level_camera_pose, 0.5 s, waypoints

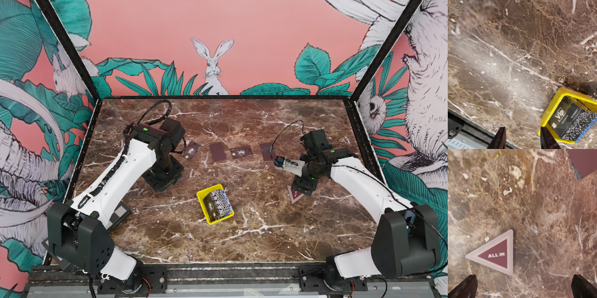R 269 806 400, -10 96 26, 35 -21 91, 82. L -161 735 336, -1 100 -2, 72 2 69, 30. Camera 893, 1 84 54, 100 -1 0
R567702350490596526535479591082 L460684334499600498572502569030

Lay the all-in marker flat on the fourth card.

R569705343485599506538500592082 L460684334499600498572501569030
